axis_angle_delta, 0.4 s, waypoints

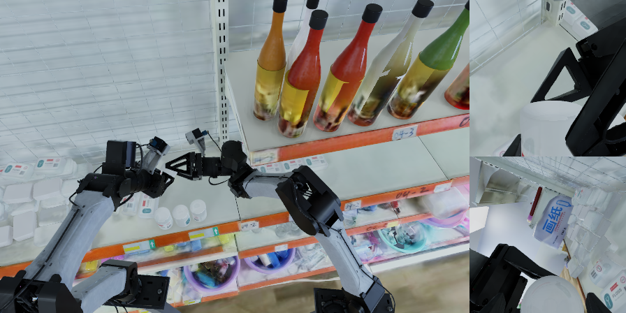R 309 226 169, -15 99 6, 35 11 -93, 72. L 284 244 159, 55 -35 -76, -46 -88 7, 48. Camera -112 27 885, 55 2 -83, 7 -100 2

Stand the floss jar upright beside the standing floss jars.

right position: -0.3 1.0 -0.6; rotation: -0.76 0.63 -0.14 1.9; gripper: 1.2
left position: 0.1 0.0 0.0; rotation: 0.09 -0.97 0.23 0.4; gripper: 0.5
